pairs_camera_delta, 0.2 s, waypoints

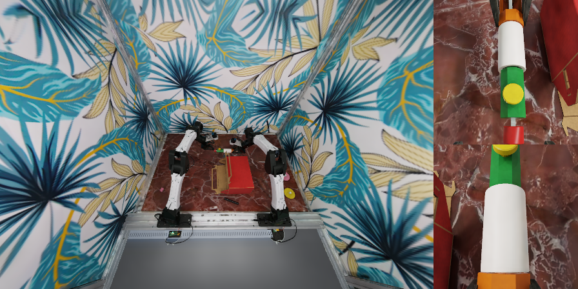R 133 49 980, -73 43 54, 1 -77 63, 33. L -28 10 946, 72 43 54, -1 79 -61, 56. Camera 890, 2 -63 -78

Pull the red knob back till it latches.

R: position x=+2 y=-2 z=+2 rotation rx=+0.6 ry=+1.0 rz=-0.3 grip=-33 | L: position x=-7 y=+5 z=+3 rotation rx=-1.4 ry=-2.0 rz=+1.5 grip=+1
